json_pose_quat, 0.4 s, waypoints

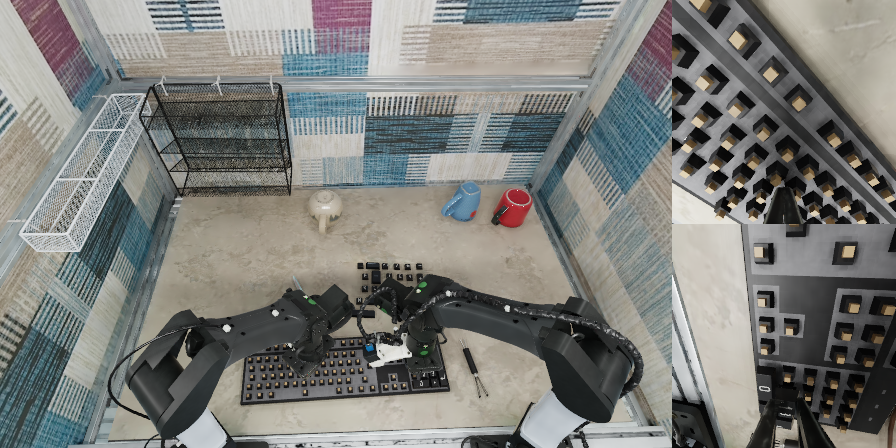R 160 -107 58, -17 -1 -98, 98 4 -18, 14. L 182 120 29, -3 1 -100, 74 -68 -3, 0. Camera -117 55 899, 63 0 -78, -2 -100 -2
{"right": {"position": [0.160, -0.107, 0.058], "rotation": [0.059, -0.689, -0.719, 0.065], "gripper": 0.014}, "left": {"position": [0.182, 0.120, 0.029], "rotation": [0.012, -0.915, -0.402, 0.009], "gripper": 0.000}}

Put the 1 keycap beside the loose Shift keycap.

{"right": {"position": [0.174, -0.107, 0.091], "rotation": [0.058, -0.690, -0.718, 0.063], "gripper": 0.000}, "left": {"position": [0.186, 0.116, 0.012], "rotation": [0.001, -0.917, -0.400, 0.004]}}
